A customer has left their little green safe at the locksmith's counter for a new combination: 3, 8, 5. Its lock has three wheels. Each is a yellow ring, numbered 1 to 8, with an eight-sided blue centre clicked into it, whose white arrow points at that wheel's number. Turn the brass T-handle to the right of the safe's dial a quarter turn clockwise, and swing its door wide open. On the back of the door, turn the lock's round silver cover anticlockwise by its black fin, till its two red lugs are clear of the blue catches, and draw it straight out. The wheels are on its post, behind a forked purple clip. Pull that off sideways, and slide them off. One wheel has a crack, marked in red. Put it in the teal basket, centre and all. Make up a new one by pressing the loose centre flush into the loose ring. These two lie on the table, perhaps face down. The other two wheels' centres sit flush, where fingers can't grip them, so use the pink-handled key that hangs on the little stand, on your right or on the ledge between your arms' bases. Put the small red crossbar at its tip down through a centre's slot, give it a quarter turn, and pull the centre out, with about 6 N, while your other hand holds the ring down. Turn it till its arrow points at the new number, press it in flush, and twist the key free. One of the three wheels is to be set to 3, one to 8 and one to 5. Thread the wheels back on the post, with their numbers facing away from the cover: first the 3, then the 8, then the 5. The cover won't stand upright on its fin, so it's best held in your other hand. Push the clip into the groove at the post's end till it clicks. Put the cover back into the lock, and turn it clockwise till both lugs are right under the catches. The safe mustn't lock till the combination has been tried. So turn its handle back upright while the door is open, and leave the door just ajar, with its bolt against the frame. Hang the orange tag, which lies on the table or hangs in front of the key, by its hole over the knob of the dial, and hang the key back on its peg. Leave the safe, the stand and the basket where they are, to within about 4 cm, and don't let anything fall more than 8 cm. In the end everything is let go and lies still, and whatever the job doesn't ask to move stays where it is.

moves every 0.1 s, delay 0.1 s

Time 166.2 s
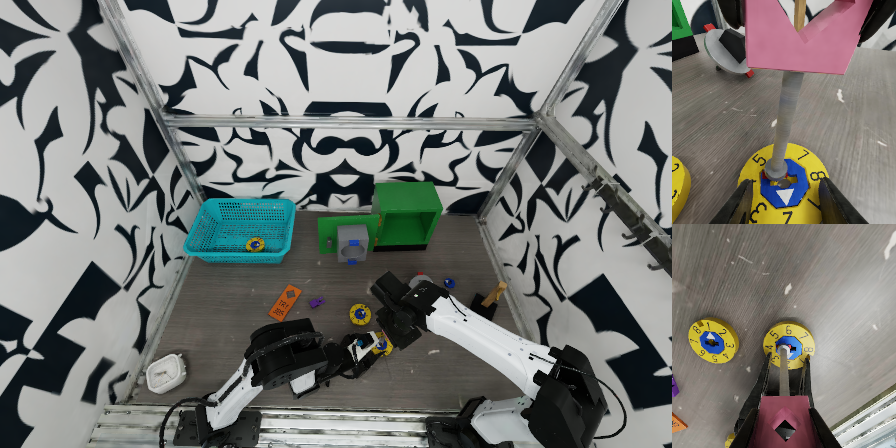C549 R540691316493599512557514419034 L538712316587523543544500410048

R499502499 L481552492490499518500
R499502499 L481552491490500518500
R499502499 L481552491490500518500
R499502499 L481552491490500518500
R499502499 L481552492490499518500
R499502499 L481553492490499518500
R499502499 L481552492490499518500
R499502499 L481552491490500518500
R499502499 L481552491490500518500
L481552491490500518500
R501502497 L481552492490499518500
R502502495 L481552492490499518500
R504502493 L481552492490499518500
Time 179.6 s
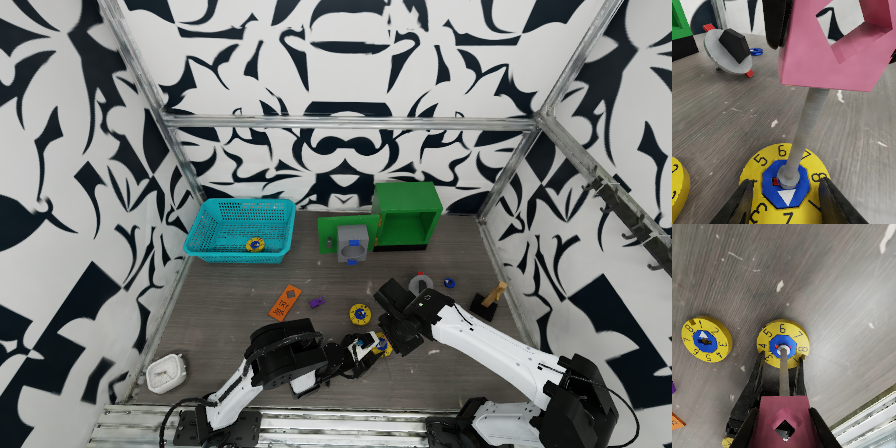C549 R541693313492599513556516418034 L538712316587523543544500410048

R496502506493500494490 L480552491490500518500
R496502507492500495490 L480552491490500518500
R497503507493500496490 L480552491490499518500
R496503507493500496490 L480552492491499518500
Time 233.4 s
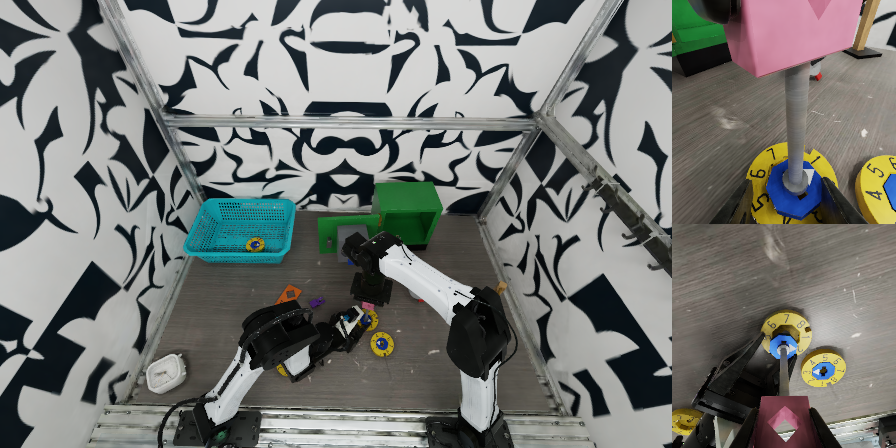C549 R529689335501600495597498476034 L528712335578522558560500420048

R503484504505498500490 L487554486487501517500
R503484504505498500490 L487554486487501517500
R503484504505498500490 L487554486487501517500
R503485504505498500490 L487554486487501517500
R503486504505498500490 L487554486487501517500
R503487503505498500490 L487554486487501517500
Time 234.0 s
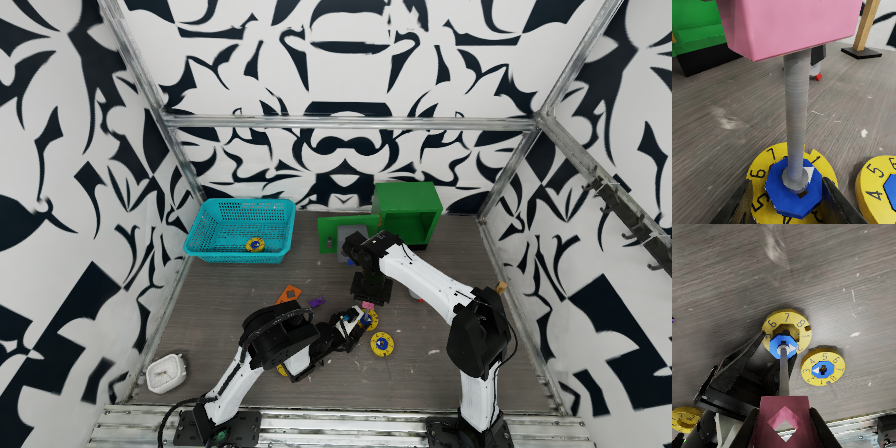C549 R529688335501600495597498476034 L528712335578522558560500420048

R503487504505499500490 L487554486487501517500
R503487504505499500490 L487554486487501517500
R503487504505499500490 L487554486487501517500
R503487504505499500490 L487554486487501517500
R503487504505499500490 L487554486487501517500
R503488504505499501490 L487554486487501517500
R502490503504499501490 L487554486487501517500
R502493502503499501490 L487554486487501517500
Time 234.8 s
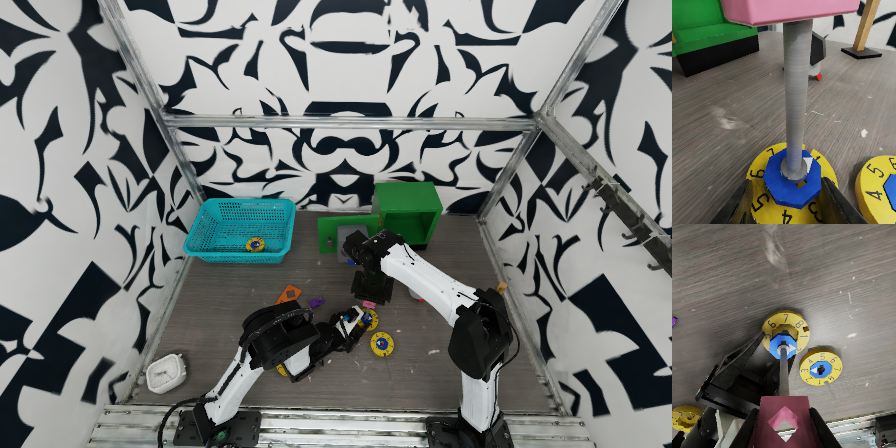C549 R529685335500600498597499477034 L528712335578522558560500420048

R501498502 L487554486487501517500
R501500502 L487554486487501517500
R501500502 L487554486487501517500
L487554486487501517500
L487554486487501517500
L487554486487501517500
L487554486487501517500
R501500501501488500490 L487554486487501517500
R500501501501475500490 L487554486487501517500
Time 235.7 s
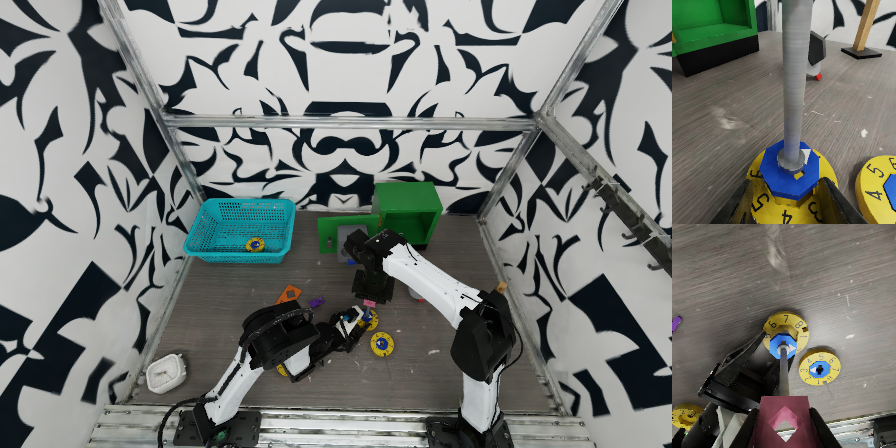C549 R529685335500600499598499480034 L528712335578522558560500420048

R500502501501464500490 L487554486487501517500
R500503501500459500490 L487554486487501517500
R500504501500456500490 L487554486487501517500
R500505501500455500490 L487554486487501517500
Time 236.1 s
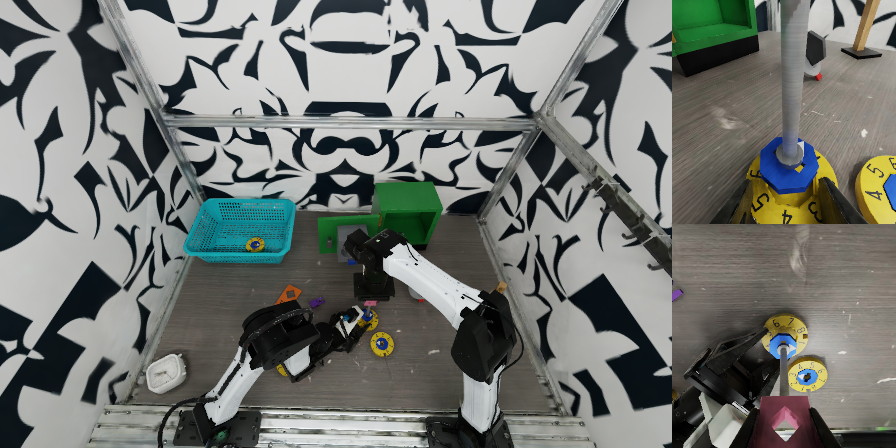C549 R530685336500600500599500515034 L528712335578522558560500420048

R500507501500459500490 L487554486487501517500
R500509500499463500490 L487554486487501517500
R500512499499475500490 L487554486487501517500
R499513499499485501490 L487554486487501517500
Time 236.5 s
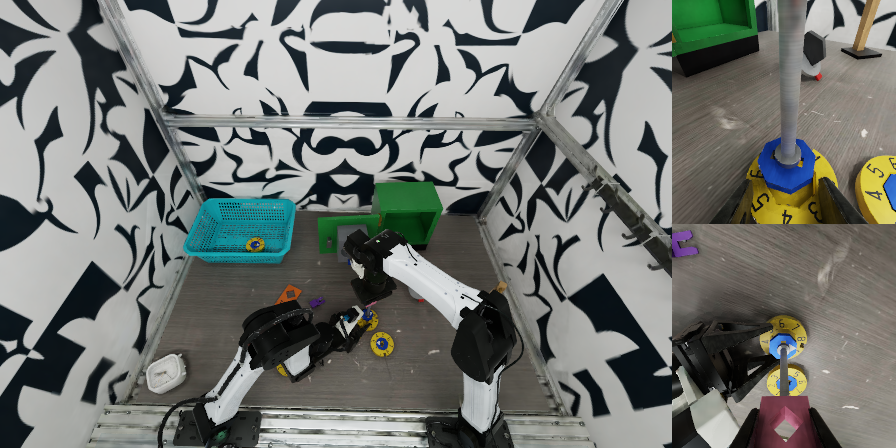C549 R531686337501600500587500549034 L528712335578522558560500420048

R499512499499492501490 L487554486487501517500
R498507500500496501490 L487554486487501517500
R498504501 L487554486487501517500
R498504500 L487554486487501517500
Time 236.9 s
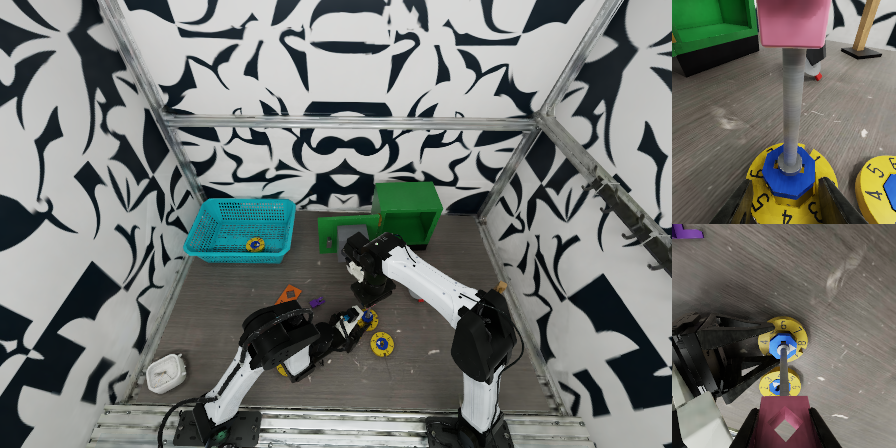C549 R531688337501600500584499555034 L528712335578522558560500420048

R499504499 L487554486487501517500
R499504499 L487554486487501517500
R500504499 L487554486487501517500
R500504499 L487554486487501517500
R500504498 L487554486487501517500
R499504498 L487554486487501517500
R499503498 L487554486487501517500
R500503499 L487554486487501517500
R500503499 L487554486487501517500
R500503499 L487554486487501517500
R499503498 L487554486487501517500
R499503498 L487554486487501517500
R499503498 L487554486487501517500
R500503499 L487554486487501517500
R500503499 L487554486487501517500
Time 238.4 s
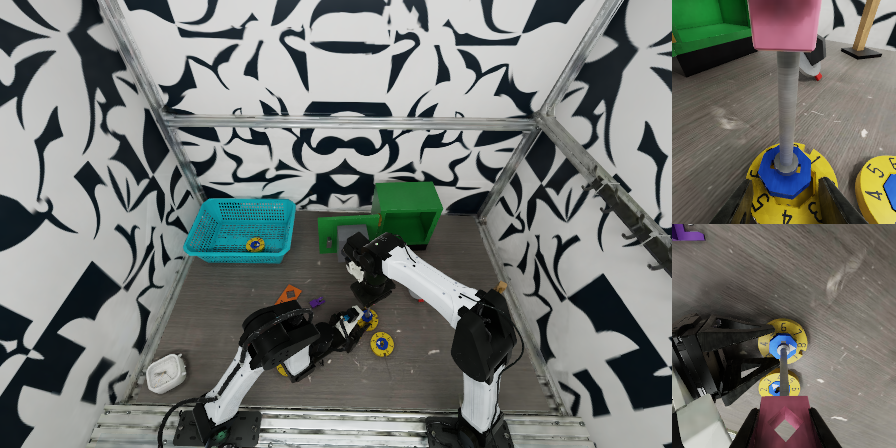C549 R531688337501600500583499555034 L528712335578522558560500420048

R499502499 L487554486487501517500
R499501499 L487554486487501517500
R499501499 L487554486487501517500
R499501499 L487554486487501517500
R499502499 L487554486487501517500
R499502499 L487554486487501517500
R499501499 L487554486487501517500
L487554486487501517500
L487554486487501517500
R499503498 L487554486487501517500
R500504498499500499490 L487554486487501517500
R500504498 L487554486487501517500
R499503499 L487554486487501517500
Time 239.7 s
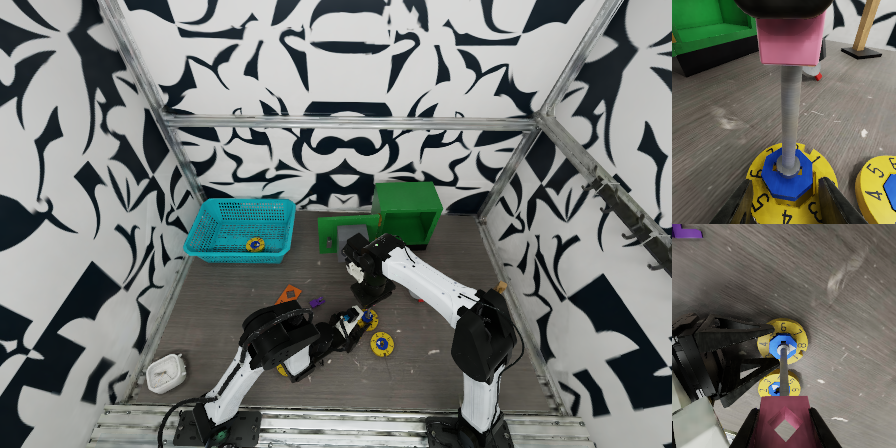C549 R531689337501600500583499555034 L528712335578522558560500420048

R500503499 L487554487487501517500
R499503499 L487554486487501517500
R500503499 L487554486487501517500
R500503499 L487554486487501517500
R500503499 L487554486487501517500
R500503499 L487554486487501517500
R499503499 L487554486487501517500
R499503499 L487554486487501517500
R500503499 L487554486487501517500
R500502499 L487554487487501517500
R500503499 L487554486487501517500
R500502499 L487554486487501517500
R500503499 L487554486487501517500
R500503499 L487554486487501517500
R500503499 L487554486487501517500
R500503499 L487554486487501517500
R500503499 L487554486487501517500
R500503499 L487554486487501517500
R500502499 L487554486487501517500
R500502500 L487554486487501517500
R500502500 L487554486487501517500
R500502500 L487554486487501517500
L487554486487501517500
L487554486487501517500
R500502500 L487554486487501517500
R501502500 L487554486487501517500
R501502500 L487554486487501517500
R500504501 L487554486487501517500
R500506501 L487554486487501517500
R500508501498500499490 L487554486487501517500
R499510501 L487554486487501517500
R499511502498500498490 L487554486487501517500
R499511502498500498490 L487554486487501517500
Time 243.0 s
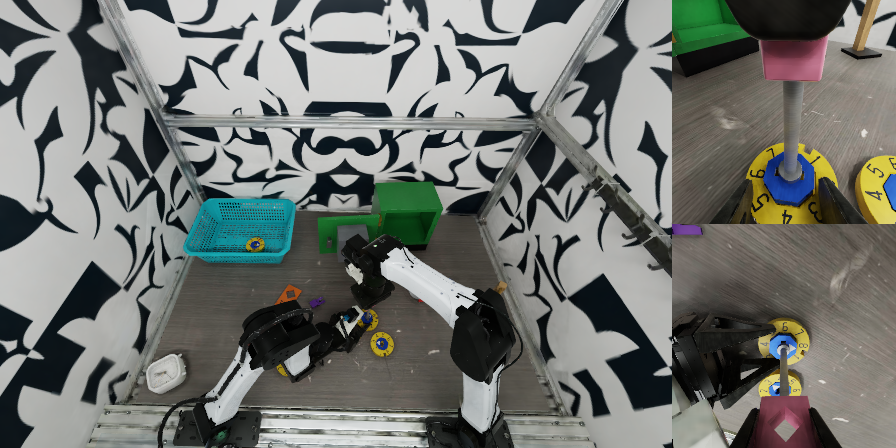C549 R531690337502600499583499556034 L528712335578522558560500420048

R498511503498500498490 L487554486487501517500
R498511503498500498490 L487554486487501517500
R497512503497500498490 L487554486487501517500
R497515504497500498490 L487554486487501517500
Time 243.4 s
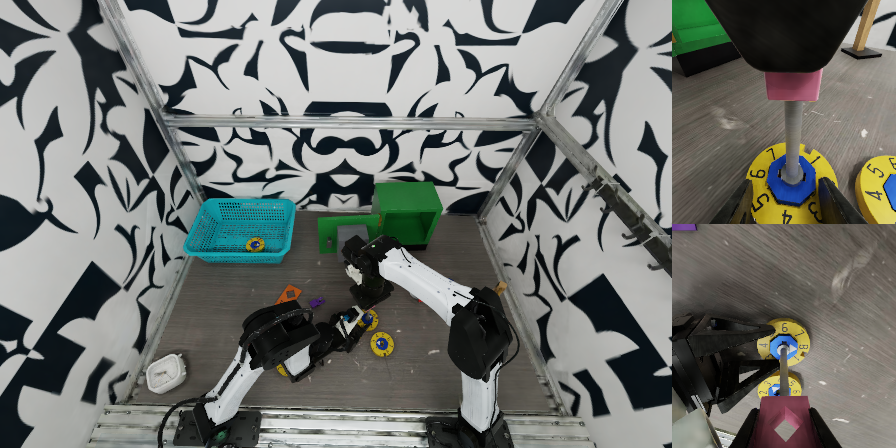C549 R531691337503600498583499556034 L528712335578522558560500420048

R497515503497500498490 L487554486487501517500
R498513503 L487554486487501517500
R498510502 L487554486487501517500
R498510502 L487554486487501517500
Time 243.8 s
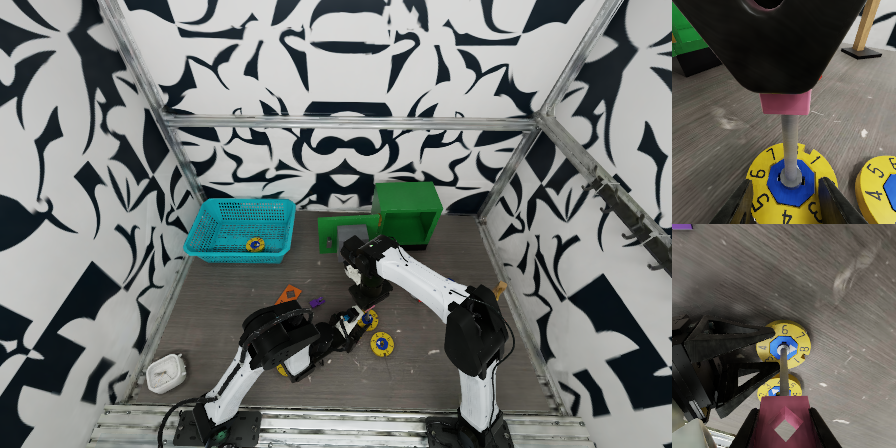C549 R530692337503600497583499556034 L528712335578522558560500420048

R498510502 L487554486487501517500
R498510502 L487554486487501517500
R498510502 L487554486487501517500
R499510502 L487554486487501517500
R499510502 L487554486487501517500
R499510502 L487554486487501517500
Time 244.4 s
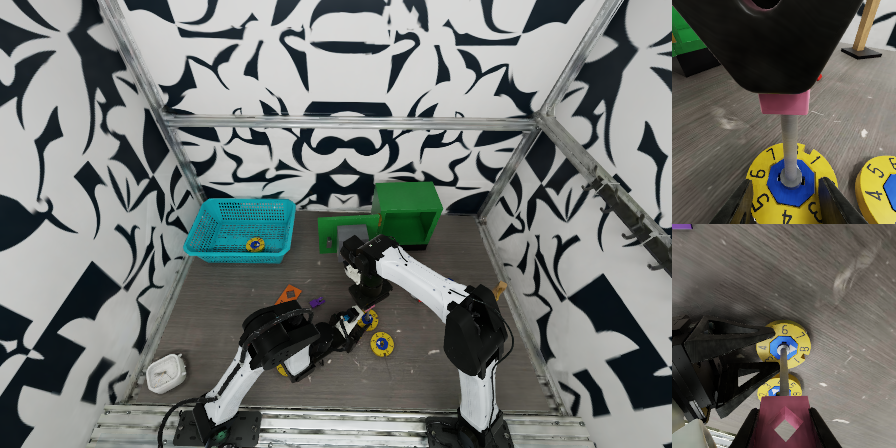C549 R530692337504600497583499556034 L528712335578522558560500420048

R500510501500500500490 L487554486487501517500
R500511500501500502490 L487554486487501517500
R501511499502500503490 L487554486487501517500
R503511498502500504490 L487554486487501517500
R501511499501501503490 L487554486487501517500
R500511500 L487554486487501517500
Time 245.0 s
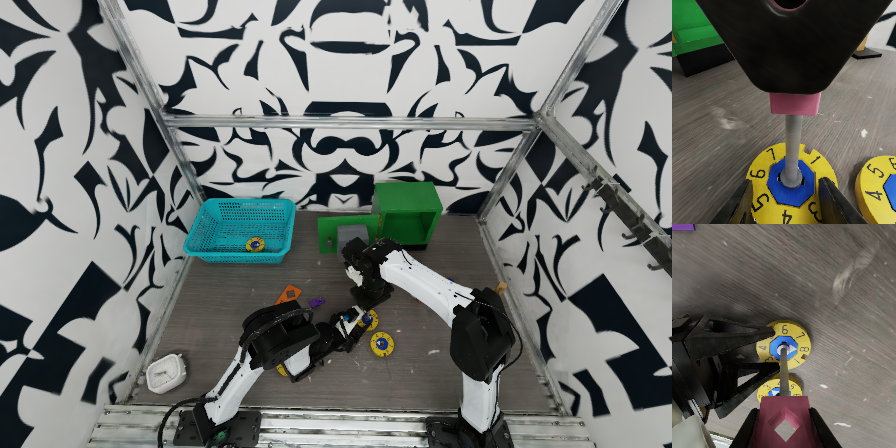C549 R531692336501600500583499556034 L528712335578522558560500420048

R499508500 L487554486487501517500
R500504500 L487554486487501517500
R500504499499518500490 L487554486487501517500
R500504500499536501490 L487554486487501517500
R500503500500552501490 L487554486487501517500
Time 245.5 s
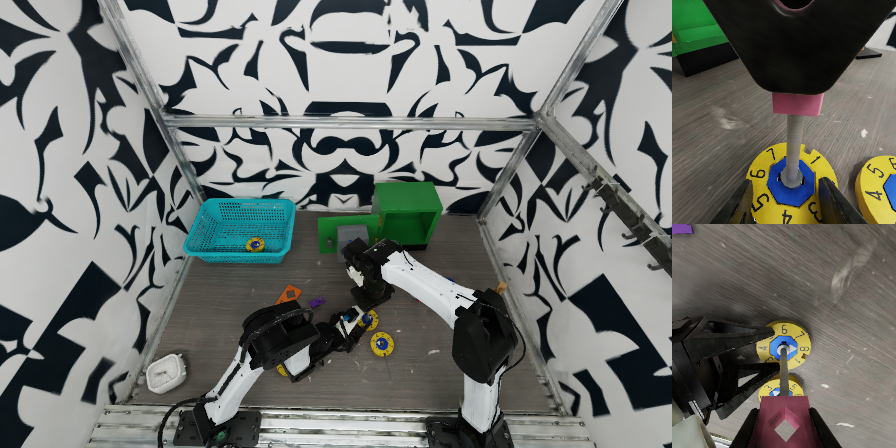C549 R531692336501600500589499546034 L528712335578522558560500420048

R500503500500561501490 L487554487487501517500
R500503499500566501490 L487554486487501517500
R501502499500568501490 L487554486487501517500
R501502499500569501490 L487554486487501517500
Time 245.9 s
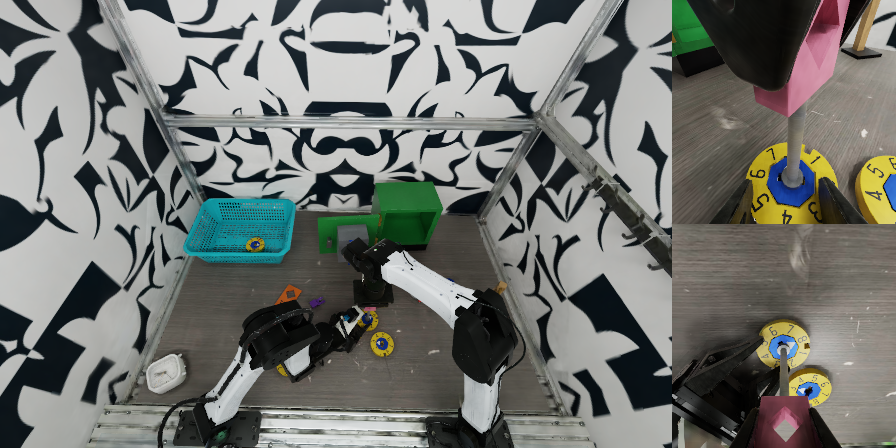C549 R530692335502600500599498490034 L528712335578522558560500420048

R501502498500569502490 L487554486487501517500
R501501498500569502490 L487554486487501517500
R501501498500570502490 L487554486487501517500
R501501498499551502490 L487554486487501517500
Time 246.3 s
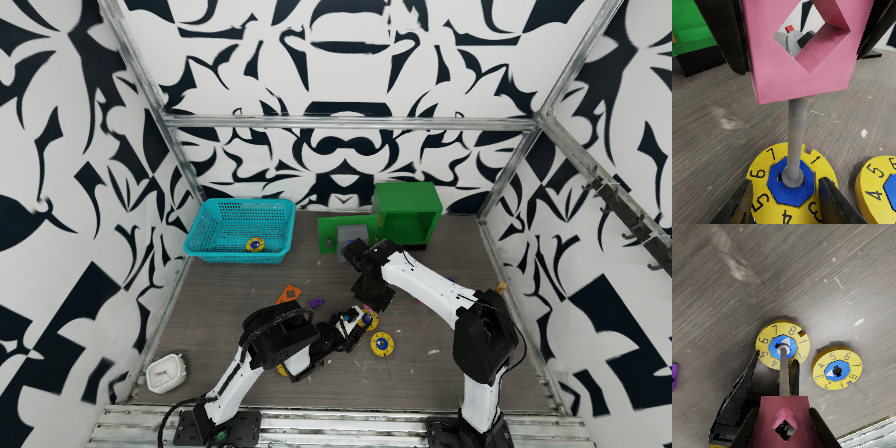C549 R529692335502600501573499432034 L528712335578522558560500420048

R501501498499533502490 L487554486487501517500
R500501498499517501490 L487554486487501517500
R500501498499509501490 L487554486487501517500
R500501498499505501490 L487554486487501517500
